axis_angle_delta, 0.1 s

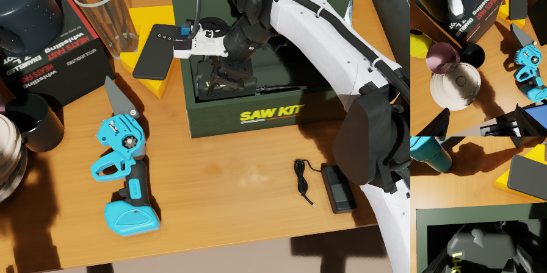R 430 22 119, -3 52 -85, 99 11 3, 69. L 253 373 295, 45 -10 -89, -21 -98 1, 74. Camera -1 -1 711, 45 4 -89, 3 -100 -4

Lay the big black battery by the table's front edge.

right position: -1.0 -0.1 8.3; rotation: 0.61 -0.75 -0.26 8.7; gripper: 2.8
left position: 0.0 0.0 0.0; gripper: 7.4
